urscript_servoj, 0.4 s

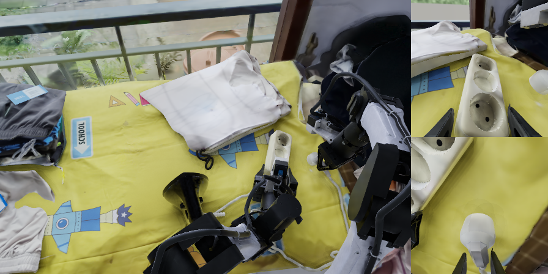R joints -27 118 90 -67 -10 -48, 342 -366 50, 1 20 -98, 36 -91 -18, 25. L joints -64 141 77 44 -41 -16, 353 -243 30, 90 -36 -24, -36 -93 5, 61. Camera 3 -1 854, 50 -7 -86, -15 -99 0
servoj([-0.4626, 2.0626, 1.5628, -1.1633, -0.1746, -0.8338]) # right
rq_move(187) # right
servoj([-1.1187, 2.4637, 1.3513, 0.7703, -0.7070, -0.2742]) # left
rq_move(84) # left

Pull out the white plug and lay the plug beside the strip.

servoj([-0.4688, 2.1258, 1.5420, -1.1261, -0.1672, -0.8572]) # right
rq_move(255) # right
servoj([-1.1175, 2.4494, 1.3349, 0.7509, -0.7234, -0.2825]) # left
rq_move(198) # left
